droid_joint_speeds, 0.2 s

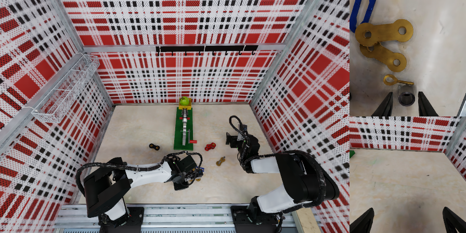R joints 1 93 21 52 6 -3, 394 -314 99, 94 -8 -34, -6 -100 7, 93. L joints -61 97 51 -30 5 19, 146 14 28, 4 -25 -97, -98 -17 0, 33. Camera -50 52 806, 64 0 -77, -1 -100 -1

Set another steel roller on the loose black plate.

[0.00, 0.00, 0.00, 0.00, 0.00, 0.00, 0.00, 0.00, -0.02, -0.01, 0.00, 0.00, 0.00, 0.65]
